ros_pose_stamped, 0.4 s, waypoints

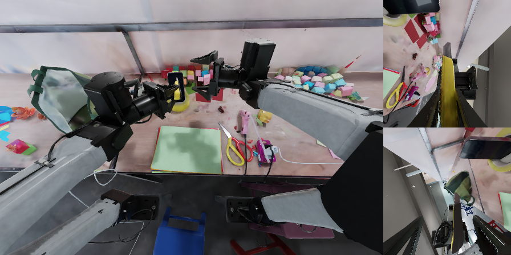R 407 -1 273, 32 93 -17, -31 -6 -95, 91. L 343 60 265, 70 -68 -21, 31 2 95, 29. Camera 56 -1 556, 47 2 -88, 2 -100 -1
right_pose: {position: {x: 0.4073, y: -0.0006, z: 0.2732}, orientation: {x: -0.728, y: 0.229, z: -0.016, w: 0.646}}
right_gripper: {position: 0.0913}
left_pose: {position: {x: 0.3434, y: 0.0599, z: 0.2645}, orientation: {x: 0.676, y: 0.386, z: 0.176, w: 0.602}}
left_gripper: {position: 0.0285}

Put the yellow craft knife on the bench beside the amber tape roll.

right_pose: {position: {x: 0.4026, y: 0.0063, z: 0.2500}, orientation: {x: -0.734, y: 0.238, z: 0.014, w: 0.636}}
right_gripper: {position: 0.0919}
left_pose: {position: {x: 0.3394, y: 0.0535, z: 0.2627}, orientation: {x: 0.649, y: 0.416, z: 0.150, w: 0.619}}
left_gripper: {position: 0.0000}
